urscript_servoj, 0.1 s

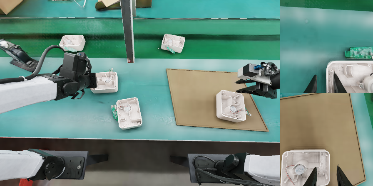R joints -31 95 74 -70 -30 -111, 291 -384 131, 24 45 -86, 96 -22 16, 31. L joints -17 93 43 -5 -13 -17, 370 241 42, 61 6 -79, 9 -100 -1, 25. Camera 56 -7 552, 43 2 -90, 2 -100 -1
servoj([-0.5368, 1.6622, 1.2900, -1.2276, -0.5285, -1.9298]) # right
rq_move(168) # right
servoj([-0.2949, 1.6199, 0.7545, -0.0944, -0.2286, -0.3008]) # left
rq_move(186) # left

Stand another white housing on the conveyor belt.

servoj([-0.5239, 1.6702, 1.2860, -1.2318, -0.5163, -1.9249]) # right
rq_move(166) # right
servoj([-0.2945, 1.6176, 0.7604, -0.0926, -0.2264, -0.2977]) # left
rq_move(189) # left
